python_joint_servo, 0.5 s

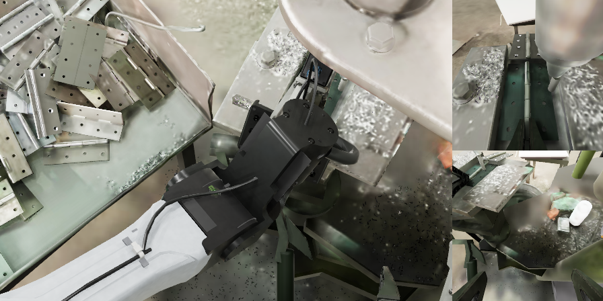R joints 49 31 43 -57 38 30, 187 -171 694, 83 3 -56, 4 -100 1, 92. L joints -41 88 62 -7 -20 -12, 378 -21 678, 82 -25 -51, -30 -95 -1, 6. Camera 62 27 1297, 37 6 -93, 16 -99 0
right.servo_j([0.857, 0.535, 0.756, -1.002, 0.657, 0.526])
right.gripper.move(0.092)
left.servo_j([-0.714, 1.528, 1.075, -0.118, -0.356, -0.204])
left.gripper.move(0.006)

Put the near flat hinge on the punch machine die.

left.servo_j([-0.710, 1.550, 1.098, -0.116, -0.341, -0.193])
left.gripper.move(0.000)
